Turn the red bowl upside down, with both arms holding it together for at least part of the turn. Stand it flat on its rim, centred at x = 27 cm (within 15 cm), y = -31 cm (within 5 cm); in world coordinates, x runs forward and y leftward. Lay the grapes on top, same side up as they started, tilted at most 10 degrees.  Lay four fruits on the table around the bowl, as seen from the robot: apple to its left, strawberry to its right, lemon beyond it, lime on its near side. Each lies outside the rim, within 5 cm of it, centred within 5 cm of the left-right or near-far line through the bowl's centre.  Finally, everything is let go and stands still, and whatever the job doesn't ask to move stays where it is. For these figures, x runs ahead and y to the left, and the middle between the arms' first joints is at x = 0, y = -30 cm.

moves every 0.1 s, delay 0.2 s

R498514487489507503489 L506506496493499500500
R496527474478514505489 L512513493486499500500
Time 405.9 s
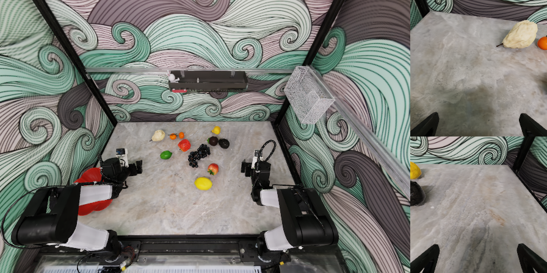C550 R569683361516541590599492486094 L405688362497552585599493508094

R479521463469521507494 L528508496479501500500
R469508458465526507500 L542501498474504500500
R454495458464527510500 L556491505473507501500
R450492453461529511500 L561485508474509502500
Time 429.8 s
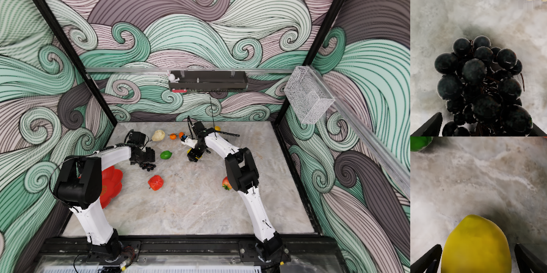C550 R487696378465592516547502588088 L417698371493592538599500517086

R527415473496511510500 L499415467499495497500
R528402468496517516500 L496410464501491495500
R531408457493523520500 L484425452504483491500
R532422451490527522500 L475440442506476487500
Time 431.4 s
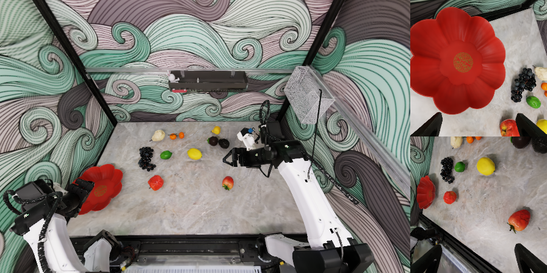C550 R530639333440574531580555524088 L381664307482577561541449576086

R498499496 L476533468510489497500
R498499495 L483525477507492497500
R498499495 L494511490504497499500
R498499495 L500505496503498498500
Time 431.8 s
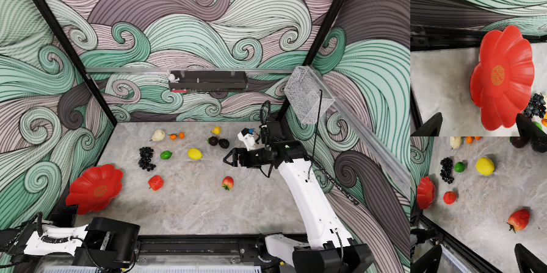C550 R530639333440574531580555524088 L370678290475575561513440579086

R498499496 L503501500
R499498497 L505501502503500498500
R499497498 L505501502
R500497499 L505501502
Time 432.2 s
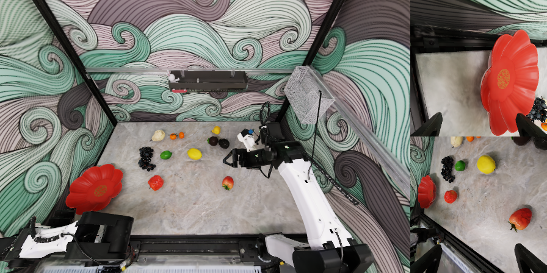C550 R530639332439574530579556523088 L368680288474575560510440579086

L505501502
L505501502
L505501502
L504501502
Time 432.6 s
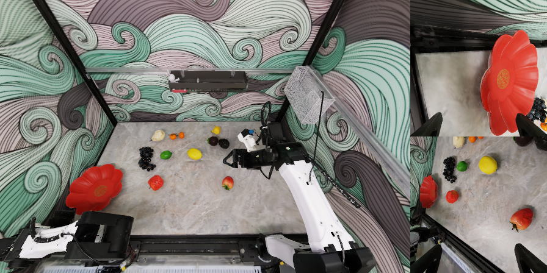C550 R530638331438573530579557524088 L368680288474575561510439579086

L503500501
L503500501
hold
hold
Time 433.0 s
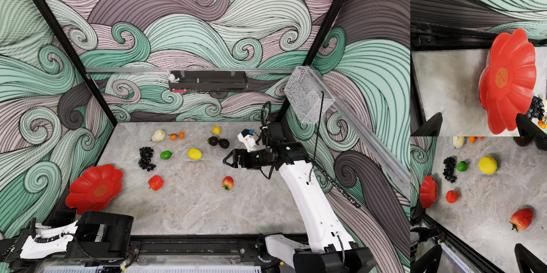C550 R530638331438573530579557524088 L369681289475574562510438578086

hold
hold
hold
L500500500499500501495
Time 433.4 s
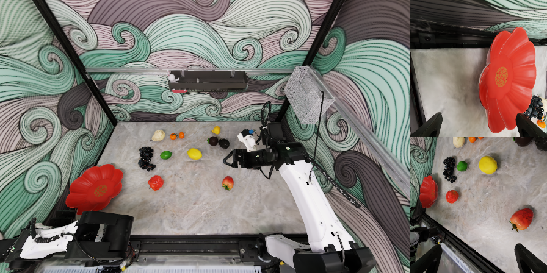C550 R530638331438573530579557524088 L369681289475574563509437577086

L500500500499500501495
L499500500499500500491
L499500499500499500491
L499501499500499500491
L499501499499499500491
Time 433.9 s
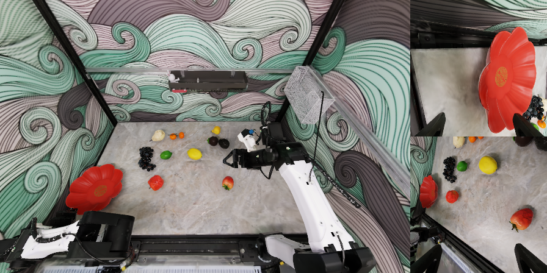C550 R530638331438573530579557524088 L369681289475574563509437577079

L499501500499500500491
L499500499499500500491
L498500499499500501491
L498500499499500501491
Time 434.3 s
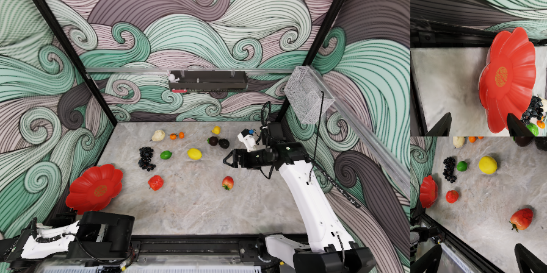C550 R530638331438573530579557524088 L369681289475574563509437577065

L498500499500500501491
L498500499500500501491
L499500499500500501491
L499499500500500501491
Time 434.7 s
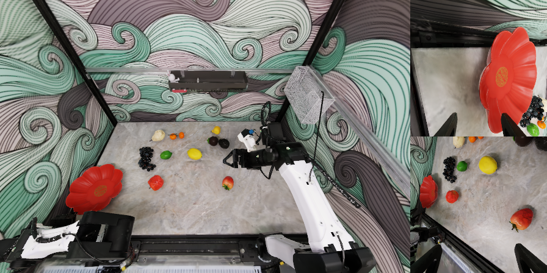C550 R530638331438573530579557524088 L369681289475574562509438578050

L500500500500500500494
hold
hold
hold
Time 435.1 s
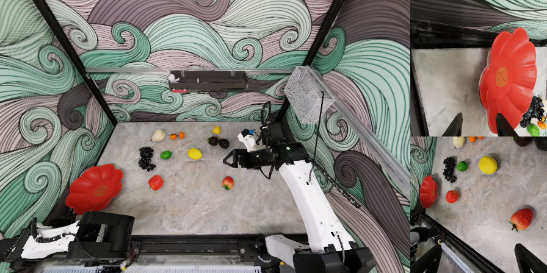C550 R530638331438573530579557524088 L369681289475574562509438578040

hold
L491505505499501500500
L483510510498502500500
L478520522
L476527529500500501500
L485527526500499501500
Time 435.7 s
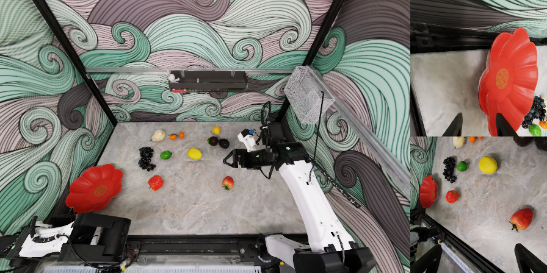C550 R530638331438573530579557524088 L367683291477575562511438578040

L489520520501498501500
L494510511501499501500
L500505505500500499500
L502502501
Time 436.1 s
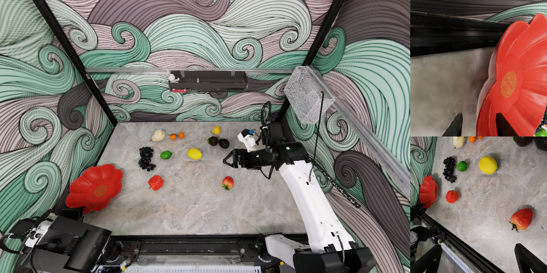C550 R530638331438573530579557524088 L367692299483576562512439578040

L502502500
L502502500
L502502500
L502502500
L502502499
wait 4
R500500501501500500466 L500500500500500500460
R500500500501500500466 L500500500500500500460
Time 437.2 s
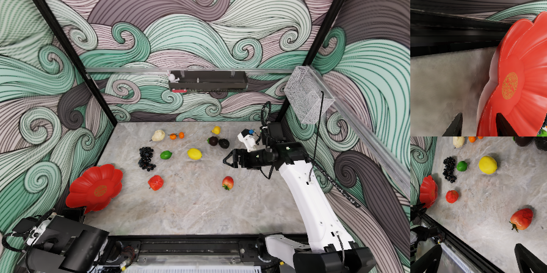C550 R530638331438573530579557524088 L366693300484576562512439578040

R500500500500500500482 L500500500500500500484
L500503497498500501495
L500503497498500501495
L500503497498500501495
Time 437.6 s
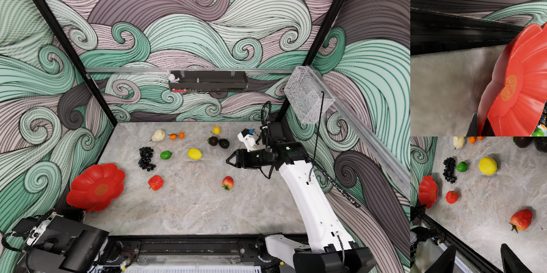C550 R530638332438573531579556525055 L367692301484575565511436576005

L500503497
L500503497
L511496495496499495495
L521490494495497490495
L532469499495499490495
L537449506498502492495
L540441518504509498495
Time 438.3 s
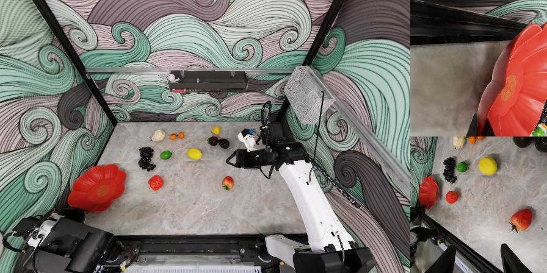C550 R530638332438573531579556525055 L369692300485577563509438578005

L542441527510514501495
L546455533512518503495
L546463536514520505495
L546465538515520506495
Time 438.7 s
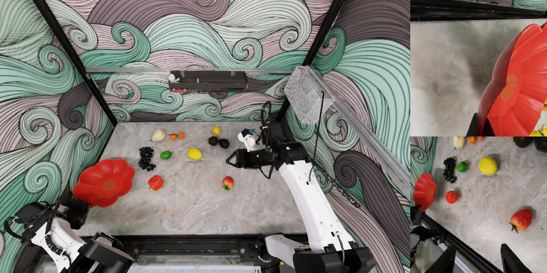C550 R530638332438573531579556525055 L381678303490578561522442578005

L546467539516520505495
L550468541517521504495
L552468543518522504495
L557465544519524504495
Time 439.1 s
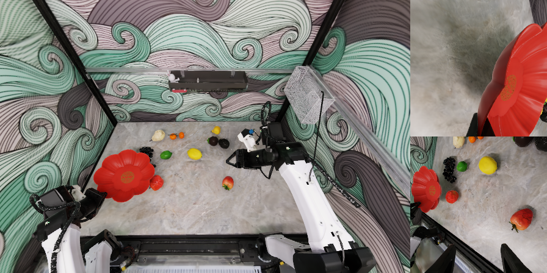C550 R530638331438573530579556524055 L396672312500573568546440565005

L559462546521525503495
L564461546521528503495
L568460546521531503495
R495503511503503500500 L574457545521534501495
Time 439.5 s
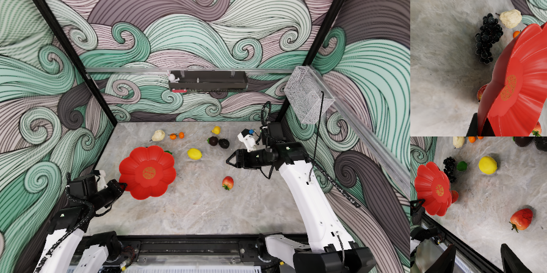C550 R530638331438573530579557524055 L418669322521568570571440537005

R491507521506505500500 L579450545522536499495
R478520530506506501500 L579446545523536498495
R466530534506505502500 L579447541521535496495
R461536532505504502500 L565452533518528494495
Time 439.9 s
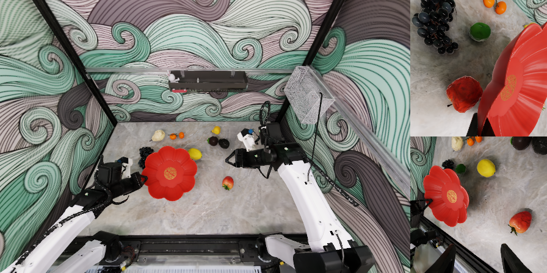C550 R529640334440573533580556524055 L439669331540569561583445508005

R463536529504503502500 L551458526514521493495
R472527522503502502500 L532465517510512492495
R478519516502501502500 L521468512507507491495
R487510508501500501500 L517469510507504490495
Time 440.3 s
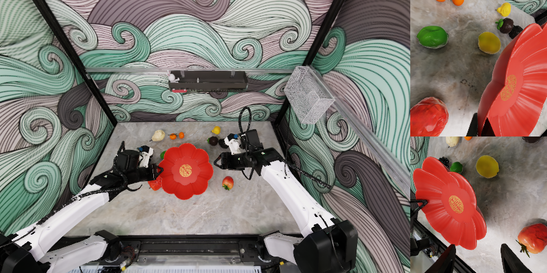C550 R519653338440574532580555524055 L454666338551567554584449484005

R492507501 L516469509507504490495
R495504500 L516469509506504490495
R496503500 L516469509506504490495
R496500501 L516469509507504490495
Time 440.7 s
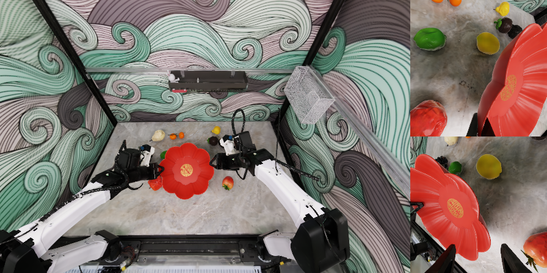C550 R514658340440574531580555524055 L455666339552567553584449482005

R496499501 L515473507506504491495
R497499501 L511482504504503493495
R498499501 L507490501501502495495
R499498501 L504496500
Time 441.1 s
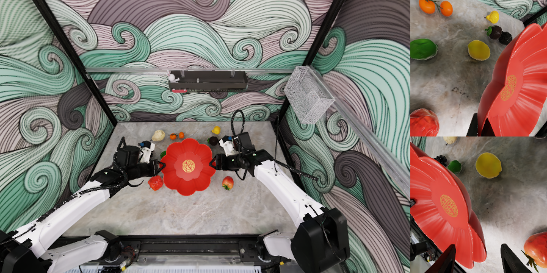C550 R514659340440574531580555524055 L458660341556561555581446477005

R499498501
hold
hold
hold
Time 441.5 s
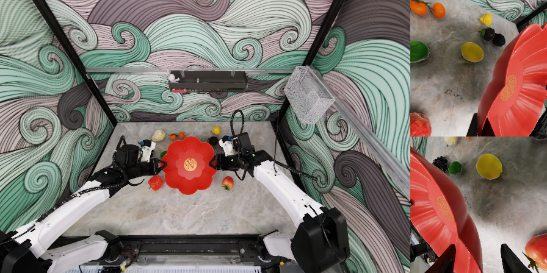C550 R513659341440573532580556524055 L459658341560559555578443476005

hold
R499498503505501502460
R497498506511502504460
R498501502508501503465
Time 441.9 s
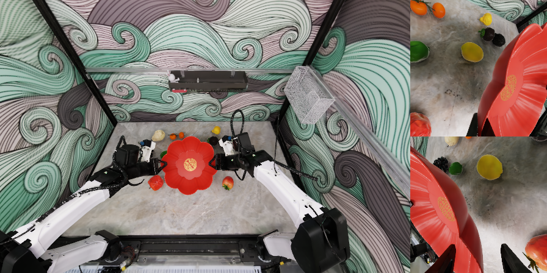C550 R513659341439573532580556524055 L459658341560559555578443476005

R499502499503500501485
R499499501501500500495
R499499502500500501495
R499492511509501501495 L499491508511499501495
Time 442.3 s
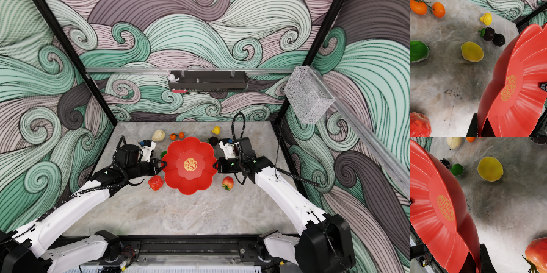C550 R513660340438570536579555527006 L459658341560559555578443476005

R499485519519502501496 L499482515521498501495
R499476524532502501496 L499471518535498500495
R498468526541503501496 L499463517545497499495
R497463523548503502496 L497456513552497498495
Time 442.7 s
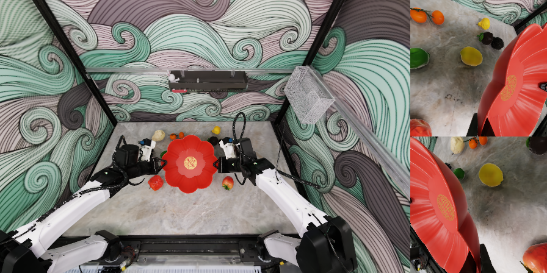C550 R514659342438566543579552533005 L460656343560554559579446471005

R497457522551503503496 L497450510557497498495
R497454518553502504496 L497447505559497497495
R498451516553502504496 L496444500560497496495
R498454511550501504496 L497450497556498497495
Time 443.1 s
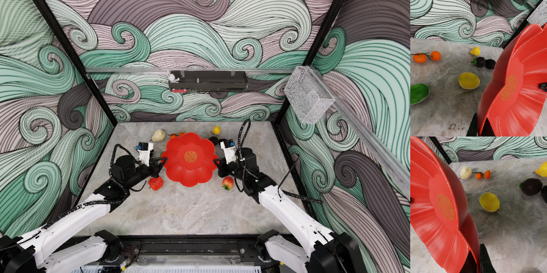C550 R514655345439544566579534551005 L460652346560527575578461451005

R498459506546500504496 L497456493552499497495
R496472504533499503496 L497471493539499498495
R494483502522498503496 L496485495526499500495
R494491501510498503496 L495493496514498501495
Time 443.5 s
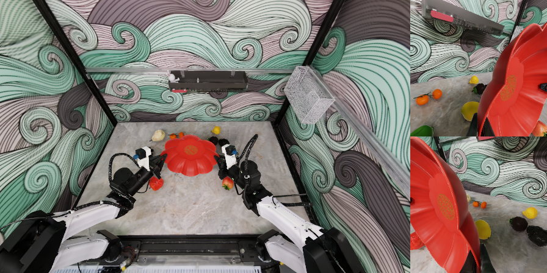C550 R514650347439516578579512560005 L460647347560496580578482440005

R494500500502497502496 L496502497505498502495
R494502499498497502496 L496504497502498502495
R494503499497497502496 L496506497
R494503499497497502496 L496506497
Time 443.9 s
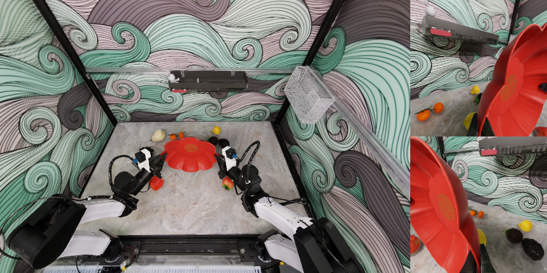C550 R514648348439505579580502561005 L460646348560484578578491438005

R494503499497497502496 L496506497
R494503499497497502496 L496506497
R494503499497497502496 L496506497
R494502499498498502496 L496504497
R496500499499498503496 L498502498
R497498500499499503496
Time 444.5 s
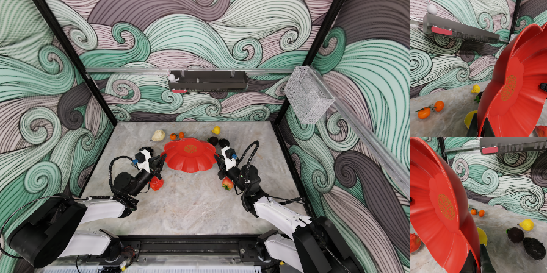C550 R514649348439506579579503561005 L460647348560484579578490438005

R498497500
R499497499
R499497499
R499497499
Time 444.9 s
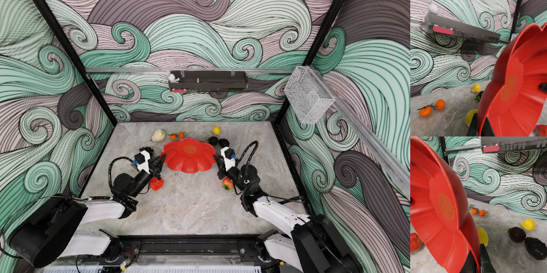C550 R513650348438506578579503562005 L459647347559484579579490439005

R499497500
R499498500
R499498500
R499498500
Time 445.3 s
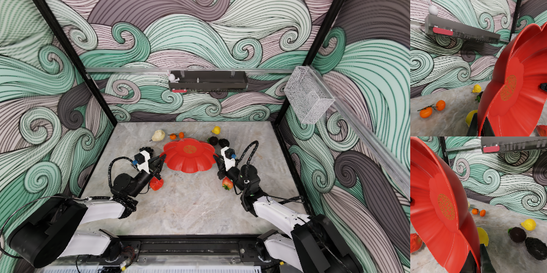C550 R513650348438506578578504562005 L459647347559484579579491439005

R499498500
R499498500
R499498500 L500501500500500500540
R499498500 L500501500500500500540
R502496502503501498496 L501504501496501499540
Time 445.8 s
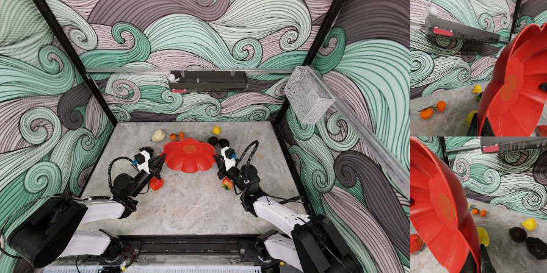C550 R513650348437506578578507562005 L459646347559483579579494439011

R508496506506504494496 L500508502493501497527
R509496506507504493496 L500509502492501497519
R507496505507503493496 L500508502493501497507
R506496504507502493496 L500507502494501497500
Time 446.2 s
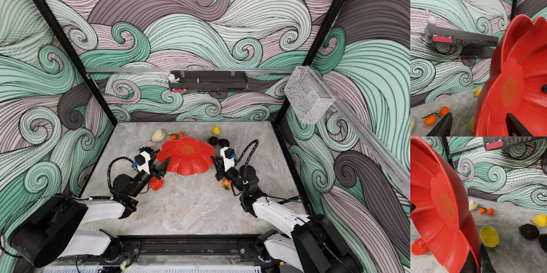C550 R511650346435506575575514564005 L459645347559481578580499439066

R504497503506502494496 L500504501495501497500
R502497501505501496496 L500502501497501498500
R501498501503501498496 L498527491485503509500
L497552481474506519500
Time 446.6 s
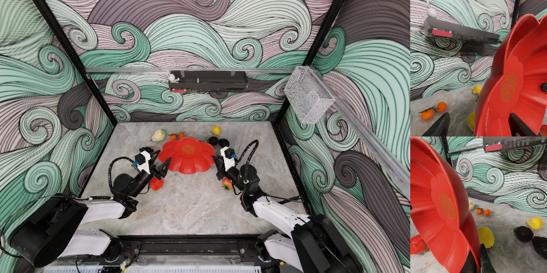C550 R512650347436506576577508564005 L459647347559484579579493439069

L482559463465510529500
L468566452458513538500
R498494499509501493496 L456553463462514544500
R496490498517501486496 L450538474467516550500
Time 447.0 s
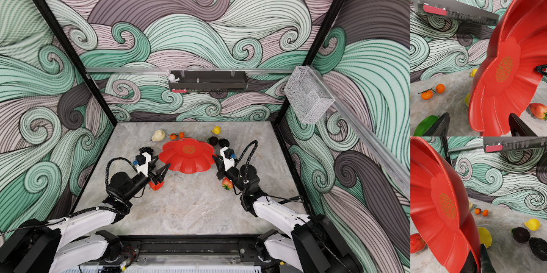C550 R512650347437506577577505563005 L457653342564505577577492437069

R490486494528500476496 L441529488468516555500
R482484489536499468496 L435523496470516559500
R476485485540497463496 L445529508467521557500
R474488484542496460496 L458537515464523553500
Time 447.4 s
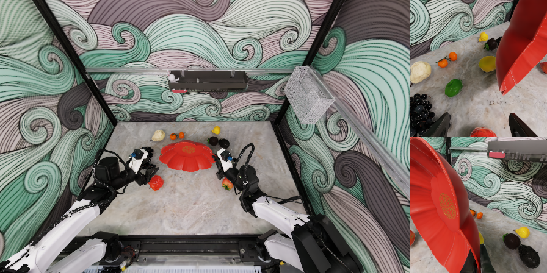C550 R512648348438504578578490562005 L445658341558541570576503436069

R474493484541496458496 L481547520463526542500
R472497485541496457496 L495546524464526534500
R471497485541495457496 L511539530468526524500
R471497485541495457496 L518533534472524517500
